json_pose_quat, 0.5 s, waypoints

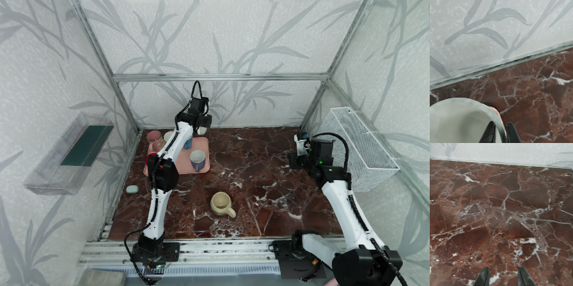R 332 -304 243, 77 7 -64, 10 -100 0, 23. L 594 92 226, 72 -24 -65, -30 -95 1, 10. Camera -128 51 889, 64 -1 -77, -2 -100 0
{"right": {"position": [0.332, -0.304, 0.243], "rotation": [0.020, -0.904, -0.044, -0.424], "gripper": 0.023}, "left": {"position": [0.594, 0.092, 0.226], "rotation": [0.068, 0.899, -0.138, 0.411], "gripper": 0.010}}

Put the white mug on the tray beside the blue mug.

{"right": {"position": [0.332, -0.304, 0.242], "gripper": 0.024}, "left": {"position": [0.589, 0.094, 0.161], "rotation": [0.063, 0.908, -0.140, 0.389], "gripper": 0.000}}
